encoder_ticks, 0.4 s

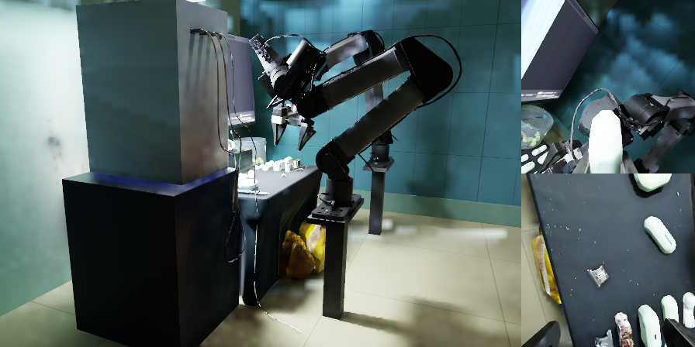R joints 56 102 80 -47 1 -24, 229 33 100, 19 29 -94, 97 -20 14, 81. L joints 8 42 15 64 68 -73, 199 183 312, 44 -87 21, -76 -24 60, 20. Camera -209 1203 270, 40 -89 -21, -91 -41 0
2684,3210,2955,1518,2054,1771,81,2143,2521,2218,2776,2818,1218,20

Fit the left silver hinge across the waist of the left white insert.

2662,3338,3092,1354,2017,1528,81,2146,2523,2217,2767,2802,1223,9
